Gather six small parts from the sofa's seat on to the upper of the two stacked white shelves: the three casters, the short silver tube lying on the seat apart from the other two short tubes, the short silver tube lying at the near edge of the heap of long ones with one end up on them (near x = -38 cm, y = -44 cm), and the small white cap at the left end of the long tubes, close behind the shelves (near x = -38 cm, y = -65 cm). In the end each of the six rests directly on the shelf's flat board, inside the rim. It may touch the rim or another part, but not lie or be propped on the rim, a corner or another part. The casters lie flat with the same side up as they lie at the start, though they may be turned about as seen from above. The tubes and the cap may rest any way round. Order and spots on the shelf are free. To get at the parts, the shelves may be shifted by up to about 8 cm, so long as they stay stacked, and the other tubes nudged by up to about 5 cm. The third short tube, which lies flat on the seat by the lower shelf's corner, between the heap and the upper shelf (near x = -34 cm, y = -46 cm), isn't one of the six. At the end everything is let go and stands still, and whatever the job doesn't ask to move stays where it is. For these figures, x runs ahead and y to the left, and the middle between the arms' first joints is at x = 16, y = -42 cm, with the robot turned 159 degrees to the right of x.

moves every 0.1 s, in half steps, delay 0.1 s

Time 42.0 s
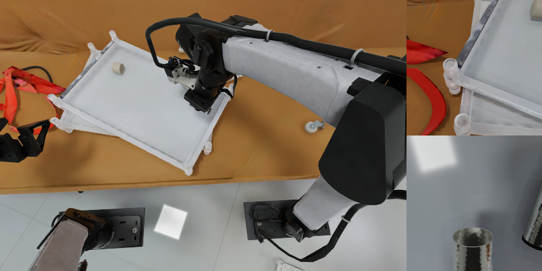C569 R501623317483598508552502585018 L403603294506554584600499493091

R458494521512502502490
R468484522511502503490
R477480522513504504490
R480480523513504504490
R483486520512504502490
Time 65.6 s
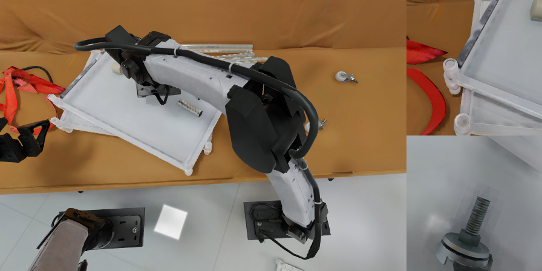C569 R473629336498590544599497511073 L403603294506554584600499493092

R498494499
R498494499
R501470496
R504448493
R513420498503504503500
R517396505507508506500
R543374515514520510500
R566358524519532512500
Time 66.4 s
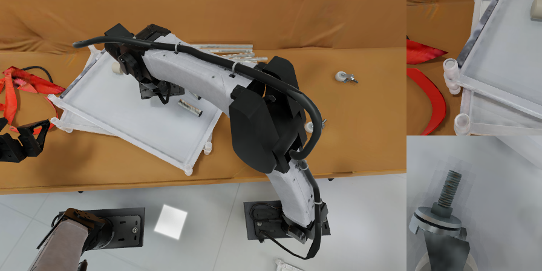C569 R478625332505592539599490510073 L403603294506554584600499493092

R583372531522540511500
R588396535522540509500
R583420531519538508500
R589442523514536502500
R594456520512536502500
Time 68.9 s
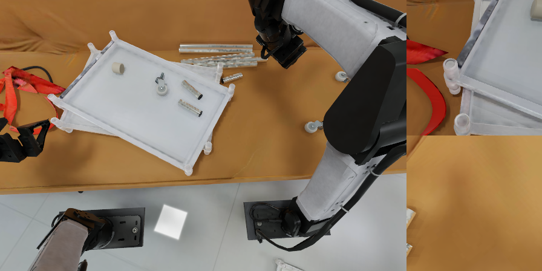C569 R565607352556577532553496416073 L403603294506554584600499493092

R589518525509534497500
R589512529511534497500
R587500537516534496500
R587494539518534495500
R586492541520532496500
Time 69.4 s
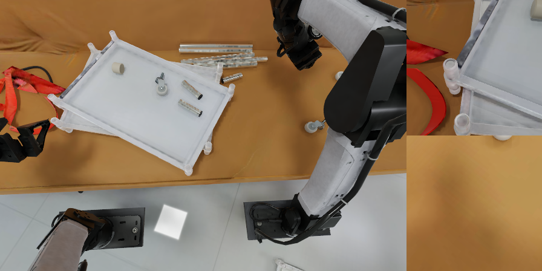C569 R582612356564574521534498406073 L403603294506554584600499493092

R587492539520532496500
R589494537520534496500
R590498535518534495500
R589506529516534494500
R589510525516532496500
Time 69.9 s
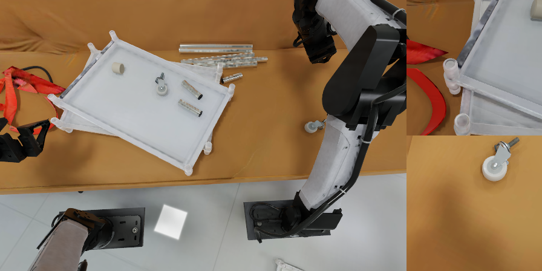C569 R599614363569571514513507401073 L403603294506554584600499493092

R586518520512528495500
R579522515507522496500
R558518509503514497500
R543520503501508498500
R534518500499504498500
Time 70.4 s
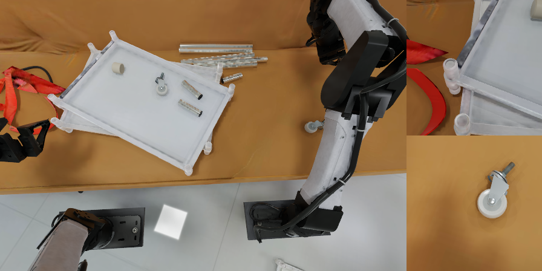C569 R613619366572570507499511401073 L403603294506554584600499493092

R531520501498502499500
R528526496492502500500
R525532493490500499500
R521532494492500500500
R519524493494500500500
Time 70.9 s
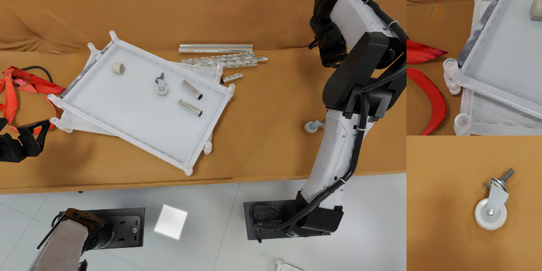C569 R617622366572569505497511401073 L403603294506554584600499493092

R517524491492500500500
R517526491491500502500
R516530490491500502500
R513528491491500502500
R511526491491500502500
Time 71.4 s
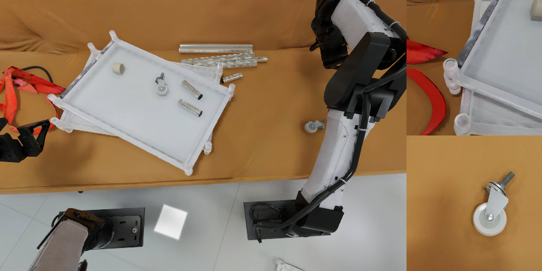C569 R619624365572569505497509400073 L403603294506554584600499493092

R509522492494500500500
R508518494494500500500
R508516494
R508514494
R508512494
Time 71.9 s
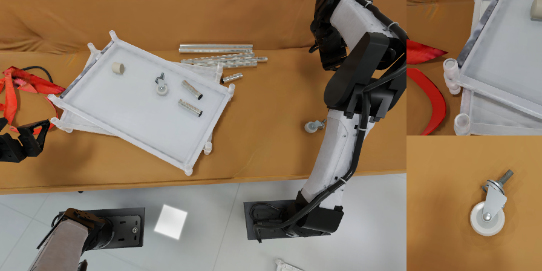C569 R619625365572569504498508400074 L403603294506554584600499493092

R508514494
R508514494
R508512494
R508514494
R508514494
R508512494
R508514494
R508514494
R521528492494502500500
R533544487493502502500
R547564483489502501500
R555576477487504502500
R554580479484502504500
R549574483486502504500
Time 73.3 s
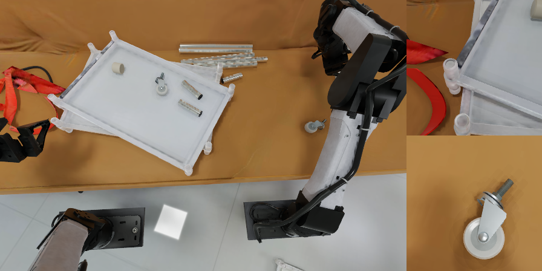C569 R626632364572569502495508400073 L403603294506554584600499493092

R535558488489500503500
R530548490491498503500
R526538495495498503500
R525538493494498505500
R522544488493498504500
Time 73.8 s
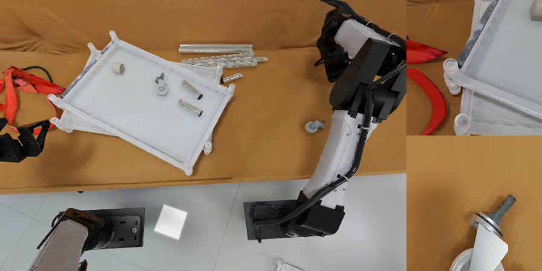C569 R633639363573569500494505400074 L403603294506554584600499493092

R518544489492498506500
R516540490492498506500
R511532493494498505500
R512528495
R512528493494500505500
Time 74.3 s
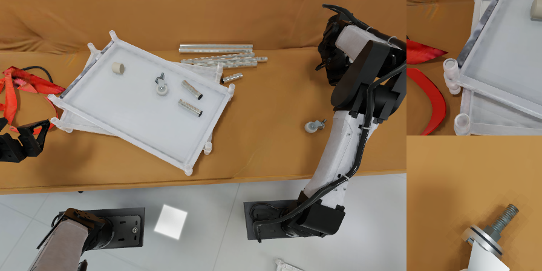C569 R636643362572569499495504400074 L403603294506554584600499493092

R513530491494500505500
R514530494494500505500
R512528495496500505460
R512526495497500503460
R509526497498500506460
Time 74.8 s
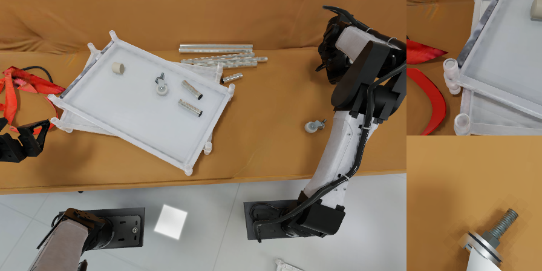C569 R637644362573568498495503400045 L403603294506554584600499493092

R507526498498500506463
R505526497498500506464
R505526497498500506464
R505526497498500506490
R505526497498500506490
R505526497498500506490
R505526497498500506490
R505526497
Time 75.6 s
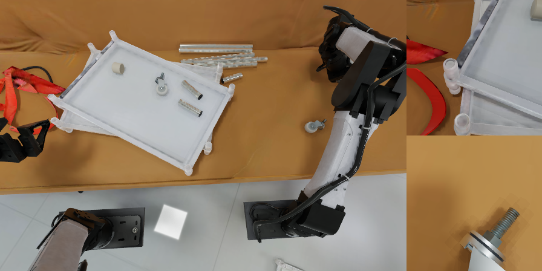C569 R637644362573568498495503400037 L403603294506554584600499493092

R503524497498500506490
R503524497498500506490
R502524494498500506490
R502524494498500506490
R500524494496500505490
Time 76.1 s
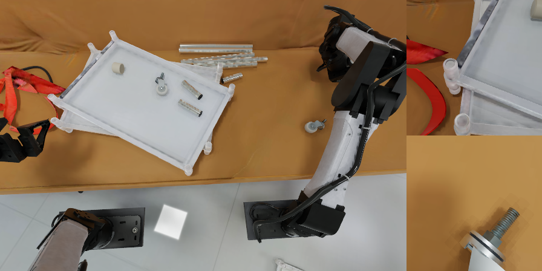C569 R638644362573568499495503400037 L403603294506554584600499493092

R498524493496500505490
R498524493496500505490
R498524493496500505490
R488502492496500507490
R478480489496500507490
R460458488498498506490
R443438487501494502490
R414412480503482503490
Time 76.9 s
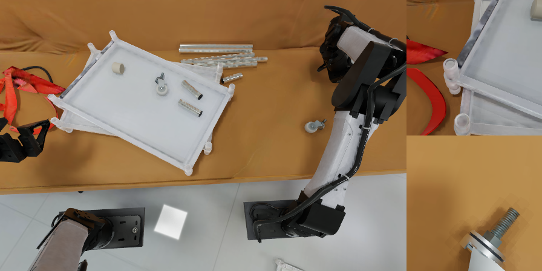C569 R637644360572569497495501400037 L403603294506554584600499493092

R391388482506468502490
R412390501509472497490
R422380508512470493490
R431384500513470491490
R422388487509468492490
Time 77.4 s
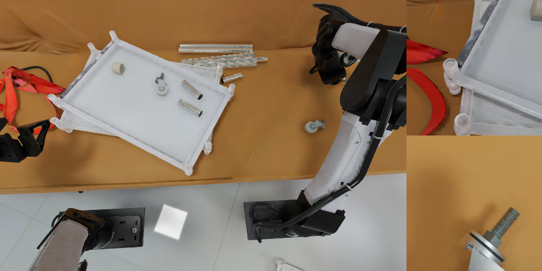C569 R622638355568573505509499400037 L403603294506554584600499493092

R412384492511464491490
R408386493511462491490
R409392489511464491490
R410400485511464493490
R411404484511464493490
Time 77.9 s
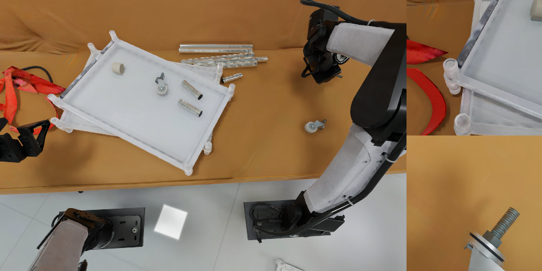C569 R606629352564574520530500405037 L403603294506554584600499493092

R410406481511464493490
R409408483512464493490
R408412480512464493490
R408416479512464493490
R408420479512464493490
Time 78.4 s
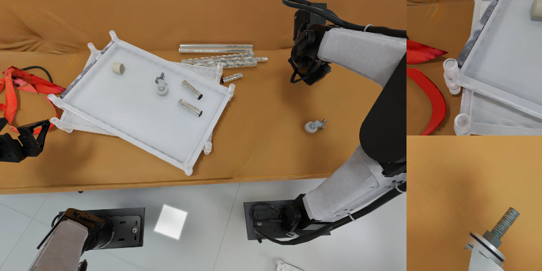C569 R590622348558574534551500414037 L403603294506554584600499493092

R407424476514466494490
R409426475514466496490
R408428472514466496490
R410430473514466496490
R408434472514466496490
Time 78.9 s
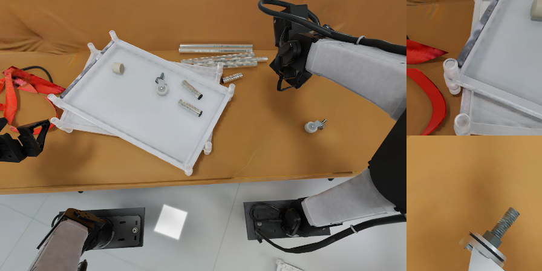C569 R572616344548574547569501428037 L403603294506554584600499493092

R408438472513466498490
R409438470513466498490
R411440469513466498490
R412442467513466498490
R412446467513466498490
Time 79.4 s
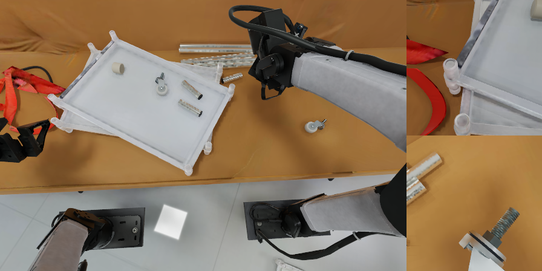C569 R554613340536574557584502445037 L403603294506554584600499493092

R412448467513468500490
R412450467513468500490
R412450465514468502490
R415450464514466502490
R414452466514466502490
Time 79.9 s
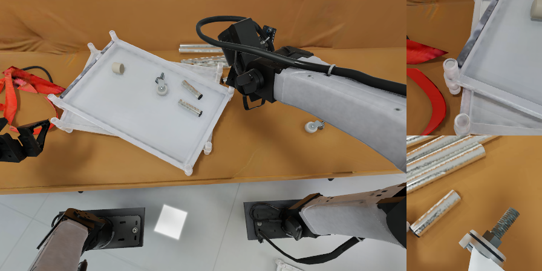C569 R536612335523574564594502465037 L403603294506554584600499493092

R412454465514466502490
R412456465514466502490
R413460463512466502490
R415464464512466502490
R415468464510468503490
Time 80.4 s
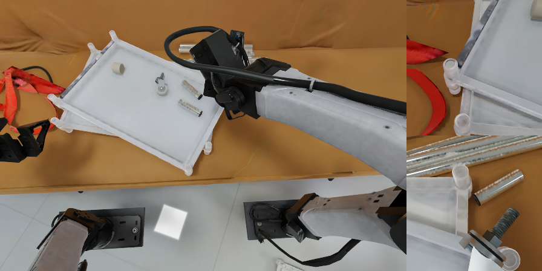C569 R518611330507573568599503487037 L403603294506554584600499493092

R412472465510468503490
R410476467510466503490
R407474470510466503490
R406470472511466503490
R403462475513466506490
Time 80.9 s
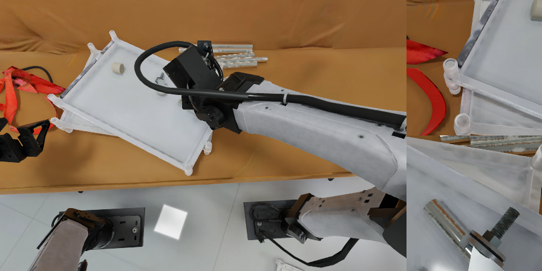C569 R501614324492573568600504508037 L403603294506554584600499493092

R398452480514466508490
R394442483515468511490
R394438485517468513490
R394440483517466513490
R395444481515466513490
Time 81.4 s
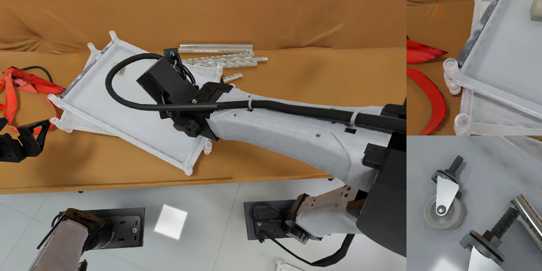C569 R483615321476571566596506528037 L403603294506554584600499493092

R394454476514468510490
R395460475514468510490
R402476471512474510490
R413484471510480507490
R438474477510486507490
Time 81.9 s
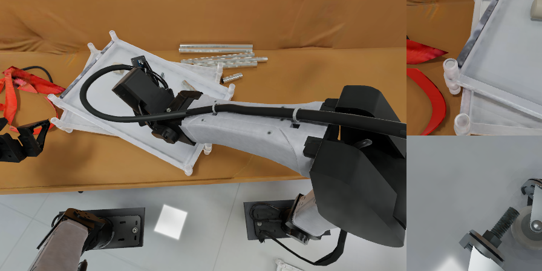C569 R466620318463569562589507545037 L403603294506554584600499493092

R455476482508492507490
R465476485508494507490
R467482484507496504490
R471474485508496507490
R475468486508498507490
